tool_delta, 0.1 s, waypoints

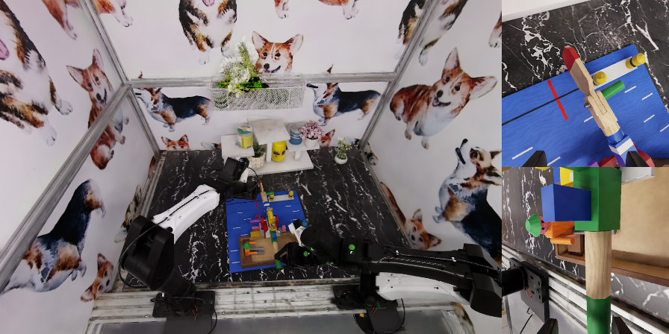R 92 743 253, -70 69 18, 71 71 6, 34. L -10 691 493, 44 75 49, 89 -32 -32, 55. Camera 863, -1 75 66, 100 2 0

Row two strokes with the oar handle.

R498508525500499498501 L499500501500500500499
